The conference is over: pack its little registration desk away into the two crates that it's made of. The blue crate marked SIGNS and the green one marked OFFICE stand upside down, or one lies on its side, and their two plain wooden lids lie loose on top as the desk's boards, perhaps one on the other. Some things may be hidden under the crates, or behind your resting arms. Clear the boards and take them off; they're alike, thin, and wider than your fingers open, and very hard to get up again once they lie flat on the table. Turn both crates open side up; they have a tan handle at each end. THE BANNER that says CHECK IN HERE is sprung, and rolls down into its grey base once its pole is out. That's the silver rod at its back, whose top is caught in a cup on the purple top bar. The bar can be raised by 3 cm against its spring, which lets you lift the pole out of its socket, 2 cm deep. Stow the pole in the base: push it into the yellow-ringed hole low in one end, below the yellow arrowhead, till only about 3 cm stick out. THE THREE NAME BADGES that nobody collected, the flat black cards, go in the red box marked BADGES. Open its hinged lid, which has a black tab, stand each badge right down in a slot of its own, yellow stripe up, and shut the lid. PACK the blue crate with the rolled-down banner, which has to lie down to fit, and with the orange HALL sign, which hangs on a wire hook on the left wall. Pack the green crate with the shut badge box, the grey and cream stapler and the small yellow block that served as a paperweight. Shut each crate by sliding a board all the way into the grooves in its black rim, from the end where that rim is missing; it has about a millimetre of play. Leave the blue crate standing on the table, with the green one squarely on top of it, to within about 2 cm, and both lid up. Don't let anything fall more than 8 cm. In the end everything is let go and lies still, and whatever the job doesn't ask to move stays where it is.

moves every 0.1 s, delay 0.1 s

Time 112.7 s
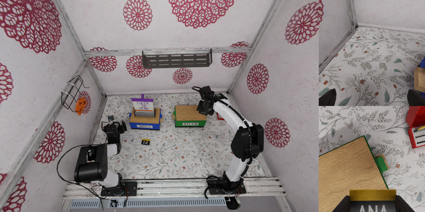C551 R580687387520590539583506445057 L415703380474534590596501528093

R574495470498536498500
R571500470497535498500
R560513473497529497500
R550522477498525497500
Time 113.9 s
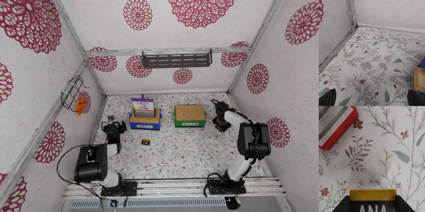C551 R604716375532593520552500415057 L415703380474534590596501528093

R511497505503503495500
R511498503502503495500
R511498501501503496500
R511498501501503496500
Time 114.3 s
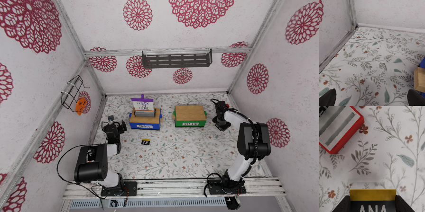C551 R604716376532592522552502415057 L415703380474534590596501528093

R511498501501503496500
R510498501501503496500
R510498501501503496500
R510498501501503496500
R510498501501503496500
R510498501501503496500
R510498501501503496500
R507499501501502497500
R504500501
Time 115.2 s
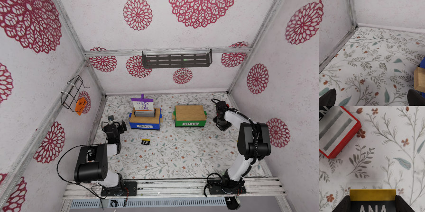C551 R606715376535591522551501414057 L415703380474534590596501528093

R502500501
hold
hold
R502511501
R502530501
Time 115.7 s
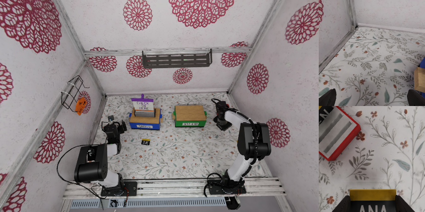C551 R607715377535591522550502414057 L415703380474534590596501528093

R503540499
R502533497
R502516501
R501501506
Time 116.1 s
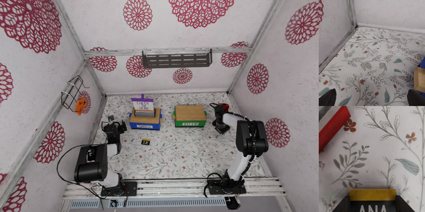C551 R607725375536591520550500413057 L415703380474534590596501528093

R501500504
hold
hold
hold
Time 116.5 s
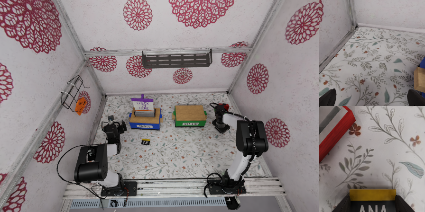C551 R607725376536591522550502413057 L415703380474534590596501528093

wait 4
R500502499
R500502499
R500502499
R500502498
R500502498
R500502498
R500501499
R500501499499500500516
R500501499499500500516
R500501499499500500511
